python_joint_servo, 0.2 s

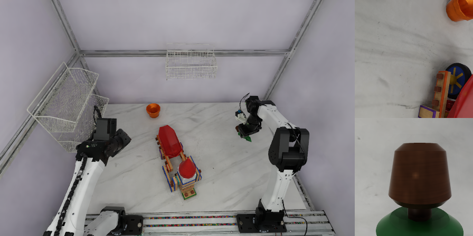R joints -2 117 98 -67 2 -22, 409 -326 95, 7 -3 -100, 34 -94 5, 41. L joints -3 61 63 -53 -1 -47, 290 290 237, 63 -3 -77, 52 -72 45, 28. Camera -127 62 878, 65 -1 -76, -2 -100 0
right.servo_j([-0.041, 2.041, 1.712, -1.162, 0.033, -0.390])
right.gripper.move(0.041)
left.servo_j([-0.049, 1.060, 1.101, -0.920, -0.015, -0.817])
left.gripper.move(0.028)

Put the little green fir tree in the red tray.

right.servo_j([0.057, 2.049, 1.786, -1.187, 0.042, -0.259])
right.gripper.move(0.035)
left.servo_j([-0.047, 1.073, 1.076, -0.874, -0.003, -0.798])
